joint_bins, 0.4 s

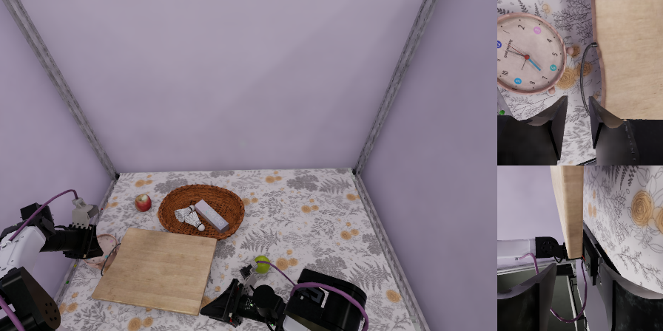R joints 57 107 17 77 -15 86, 139 57 83, 29 93 -21, -4 -21 -98, 51. L joints 33 96 74 -54 30 42, 309 432 123, 45 -30 -84, -26 -94 20, 25. Camera -75 -62 885, 71 0 -71, -2 -100 -1

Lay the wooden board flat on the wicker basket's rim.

128 128 129 128 129 128 152 128 130 123 134 128 128 74
